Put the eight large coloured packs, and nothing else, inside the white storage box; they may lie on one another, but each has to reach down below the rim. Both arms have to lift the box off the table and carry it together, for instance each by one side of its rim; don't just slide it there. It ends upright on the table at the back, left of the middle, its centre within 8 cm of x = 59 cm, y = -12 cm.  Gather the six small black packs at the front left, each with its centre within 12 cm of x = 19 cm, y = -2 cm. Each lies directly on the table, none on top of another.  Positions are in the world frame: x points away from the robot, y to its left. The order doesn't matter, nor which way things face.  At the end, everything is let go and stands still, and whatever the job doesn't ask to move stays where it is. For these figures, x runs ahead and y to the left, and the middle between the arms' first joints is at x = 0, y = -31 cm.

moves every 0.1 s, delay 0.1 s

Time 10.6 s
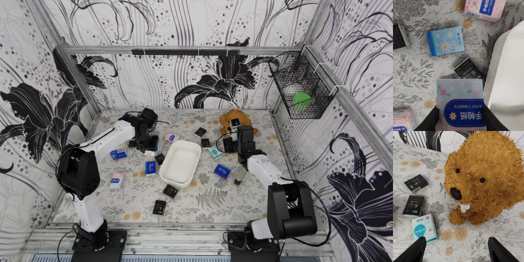C551 R539682391495563577598487517078 L441690380508598520598496483044

R474521491469488495500 L526499489497532497490
R474520491469488495500 L526500490497532496490
R474520491469488495500 L527501490498532496490
R475521490469488496500 L527503490498531495490
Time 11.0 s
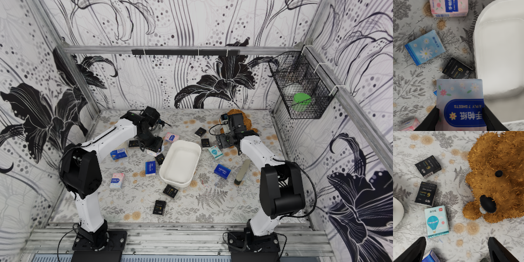C551 R530685394491581557594489531078 L447688379515598515589493456044

R476527489471488496500 L527505489499531495490
R476533487472488496500 L527507490500531494490
R482542485478491497500 L527508490500531493490
R488546485484494498500 L528509491501531493490
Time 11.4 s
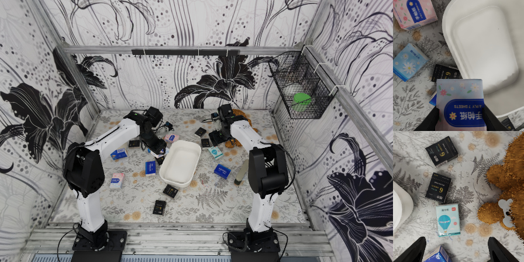C551 R523692397489593536590494542078 L452689377522597509574490433044

R495543485490496499500 L529510493502531492490
R498539489493497500500 L530510494503531491490
R497529493496498501500 L530510495504531490490
R496520496497498501500 L530509495505531489490
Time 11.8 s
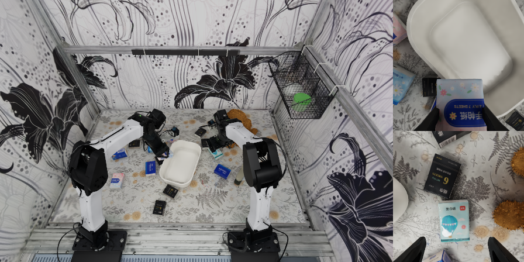C551 R521704394490596527589497545078 L457692375528596503552487416044

R496512497498498501500 L530509494505531489490
R497509496498498501500 L530510493505531488490
R497510494497498501500 L530511493505531488490
R498510492496498500500 L529512492505530488490
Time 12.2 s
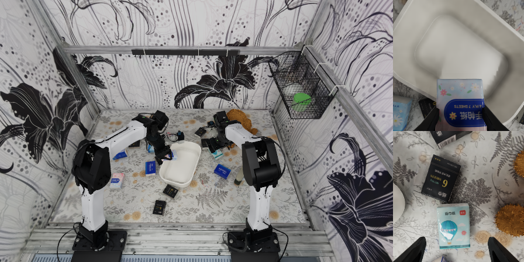C551 R521705395489595528589496545078 L463695374536593498526488404044

R498510492495498500500 L530512492506530488490
R498508493496498500500 L532512491506530487490
R498507493496499500500 L534515490506530487490
R499504495 L536518489506530486490
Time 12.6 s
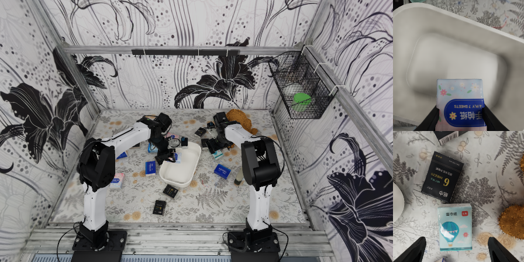C551 R521707394489596527589498546078 L468698373542590493499492400044

R500502496 L533524490505525488490
R501501497 L529526492504519489490
L524527492502514491490
L517526491500510493490
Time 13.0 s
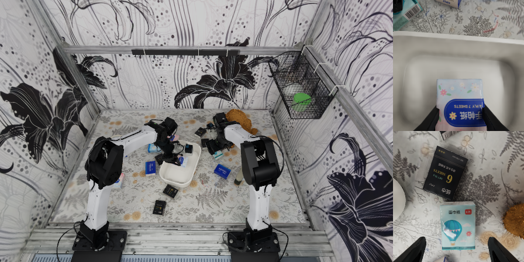C551 R520708393489596525588498547078 L475704372547588489479498402044

L513525491499507495490
L510522490498505496490
L510519490498504496490
L509517489497503497490
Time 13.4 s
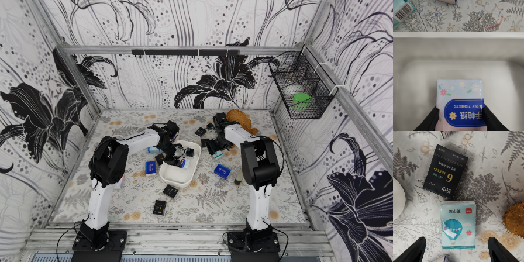C551 R520708393489596524588499547078 L477711373548587488473502404044

L509516489497503497490
L508516489496503497490
L507516488496503497490
L507515487496502498490
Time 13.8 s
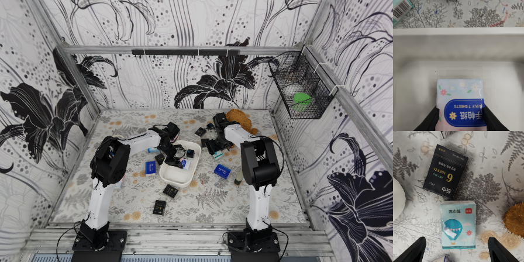C551 R520708393489596524588499547078 L478713373549586489473503404044

L506512487496502498490
L507509488496502498526
L506508488496502498526
L506507488495502498519
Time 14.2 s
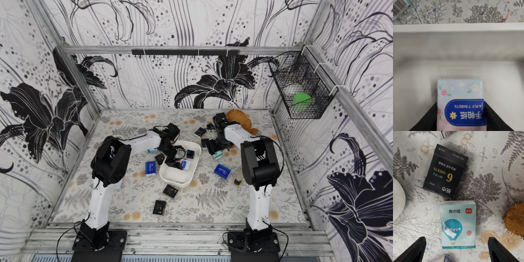C551 R520708393489596524588499547078 L478714373549586489473503404059

L506507488495502498500
L505506489496502498500
L504505490496502498500
L503505491497501498500
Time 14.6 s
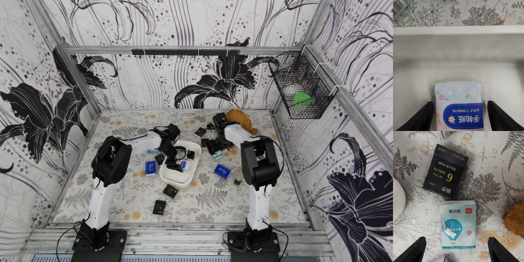C551 R520708393489596524588499547078 L478715372550586488472502404068

L503505491497501499500
L503505491497501499500
L503503493497501499500
L503502495
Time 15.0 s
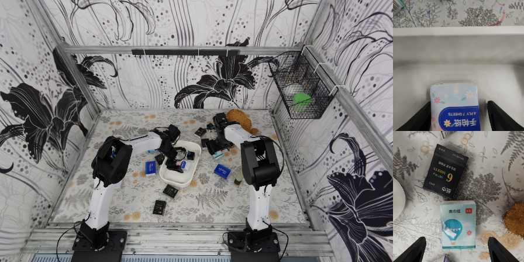C551 R520708393489596524588499547078 L479715371550585486471501404068

L501502497
L500502498
hold
hold
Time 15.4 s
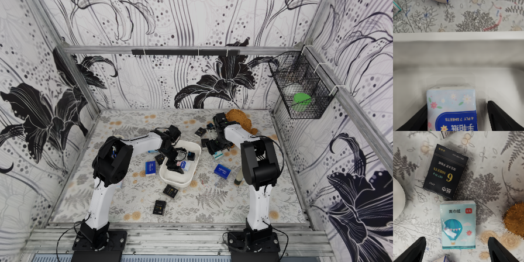C551 R520708393489596524588499547078 L479716370551585485471500404068

hold
L499496500
L499492500
L499482499
L499471499
L497459496501498500500
L496448493502497500500
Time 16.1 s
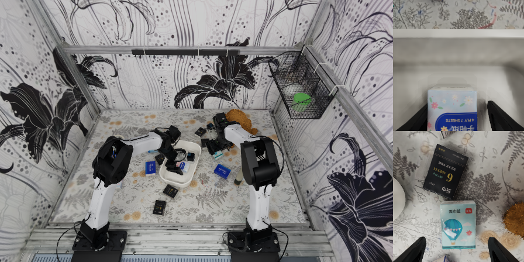C551 R520708393489596524588499547078 L478715368549585482471496404068

L492446485500491503500
L489450479498485506500
L486463476496480510500
L483476478495477513500
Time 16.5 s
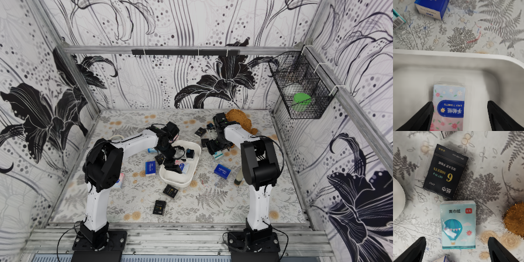C551 R520708393489596524588499547078 L477703363549586483478493403068

L483483483495474515500
L483484487496473515500
L483482489498472514500
L483480490499472513500
